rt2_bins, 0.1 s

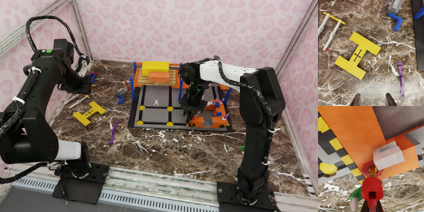R 267 -88 96, -10 6 -99, -34 -94 -2, 8. L 240 342 209, 42 0 -91, 0 -100 0, 30. Camera -278 -32 746, 67 10 -74, 15 -99 0

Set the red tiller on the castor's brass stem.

0 128 128 128 128 128 128 255 128 128 128 128 128 128 178
